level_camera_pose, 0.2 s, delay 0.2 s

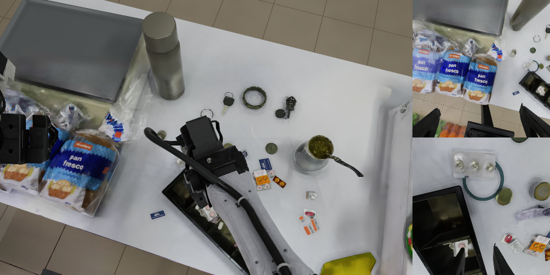R 11 720 173, -2 99 16, 83 -7 55, 31. L -282 473 193, 4 90 43, 100 -2 -5, 92. Camera 782, 0 93 37, 100 0 0
R503680293498599516583493555031 L429618298504590543600498495092

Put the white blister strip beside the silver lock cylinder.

R501678287495599513575495566031
